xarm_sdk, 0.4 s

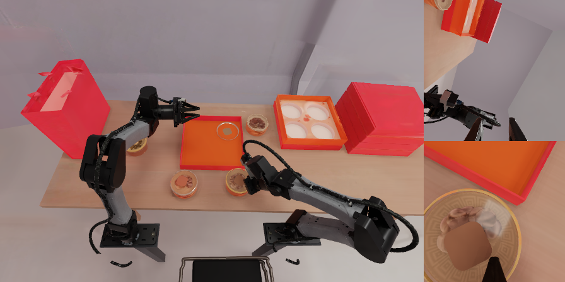R 196 -152 68, 44 24 -87, 48 -88 0, 0. L 393 61 264, 6 -100 -4, 37 -2 93, 27. Camera -177 27 909, 56 -3 -83, -1 -100 3
right.set_servo_cartesian([195.6, -151.6, 67.9, -179.8, -30.1, 28.5])
right.set_gripper_position(0)
left.set_servo_cartesian([392.9, 60.6, 263.8, 92.7, 21.8, 4.4])
left.set_gripper_position(248)

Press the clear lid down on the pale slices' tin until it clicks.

right.set_servo_cartesian([180.2, -162.8, 44.9, -180.5, -27.1, 28.9])
right.set_gripper_position(5)
left.set_servo_cartesian([392.9, 60.7, 263.7, 92.7, 21.8, 4.4])
left.set_gripper_position(258)
